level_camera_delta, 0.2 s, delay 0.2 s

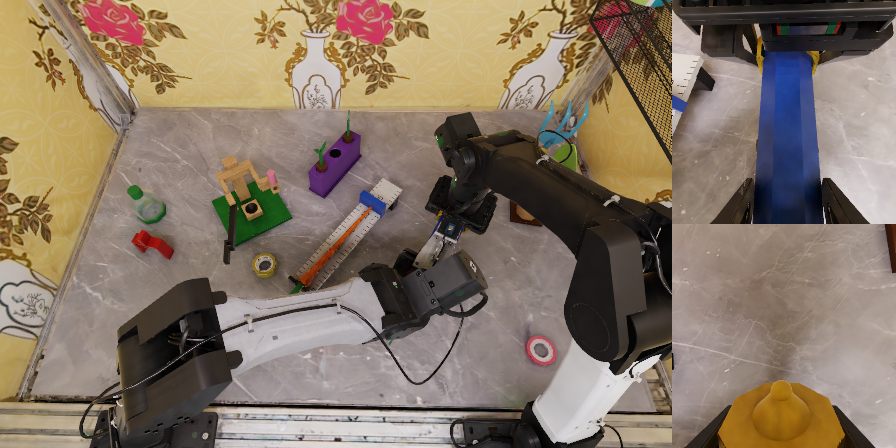R 221 646 372, 10 98 17, 86 0 -51, 62. L 152 625 257, 35 71 61, 86 1 -51, 47. Camera 726, -2 87 49, 100 2 0

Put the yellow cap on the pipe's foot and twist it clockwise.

R497501497496500497459 L499508501498501502456
